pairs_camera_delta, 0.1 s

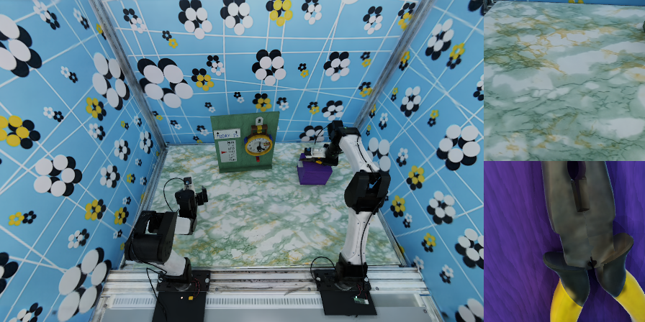R 409 9 965, 7 46 89, 25 -87 43, 11. L -238 139 952, -15 -45 88, 99 -12 11, 93. Camera 893, -2 -64 -77

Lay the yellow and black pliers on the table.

R: position x=-1 y=+3 z=-2 rotation rx=-1.0 ry=+0.1 rz=+0.0 grip=-11 | L: position x=+0 y=+0 z=+0
